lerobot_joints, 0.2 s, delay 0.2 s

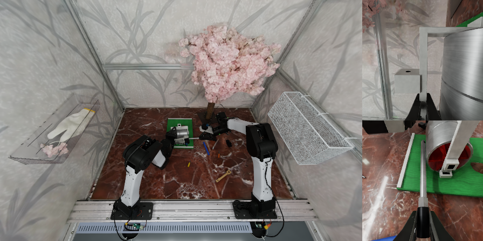R joints 11 130 90 -39 -54 -77, 411 -84 52, -5 81 -58, 100 7 0, 15. L joints -29 124 39 85 -16 90, 442 101 115, 97 -24 1, 0 0 -100, 8. Camera -54 58 797, 64 0 -77, -1 -100 0
{"right_j1.pos": 11.2, "right_j2.pos": 130.0, "right_j3.pos": 89.7, "right_j4.pos": -39.3, "right_j5.pos": -53.5, "right_j6.pos": -77.5, "right_grip.pos": 16, "left_j1.pos": -29.4, "left_j2.pos": 124.5, "left_j3.pos": 38.9, "left_j4.pos": 85.2, "left_j5.pos": -16.4, "left_j6.pos": 89.6, "left_grip.pos": 8}

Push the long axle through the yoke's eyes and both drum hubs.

{"right_j1.pos": 11.5, "right_j2.pos": 130.6, "right_j3.pos": 90.7, "right_j4.pos": -39.4, "right_j5.pos": -53.0, "right_j6.pos": -77.1, "right_grip.pos": 0, "left_j1.pos": -29.4, "left_j2.pos": 124.5, "left_j3.pos": 38.9, "left_j4.pos": 85.2, "left_j5.pos": -16.4, "left_j6.pos": 89.6, "left_grip.pos": 0}
